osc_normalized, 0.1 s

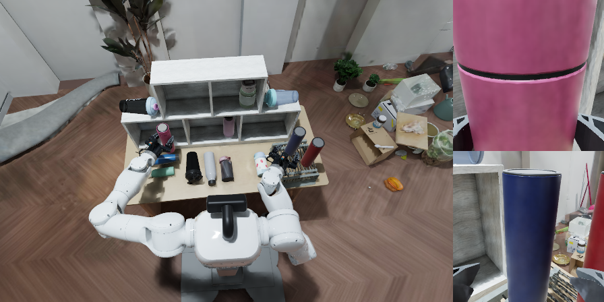R 451 -336 234, 81 -55 -21, -57 -82 -2, 79. L 589 316 194, 90 -38 -22, -40 -92 -1, 63. Camera -185 7 1361, 50 -2 -87, -3 -100 0

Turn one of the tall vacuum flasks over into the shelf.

[0.103, -0.071, -0.025, -0.011, -0.006, -0.014, -0.99, 0.131, -0.047, -0.014, 0.004, 0.003, 0.003, 0.45]
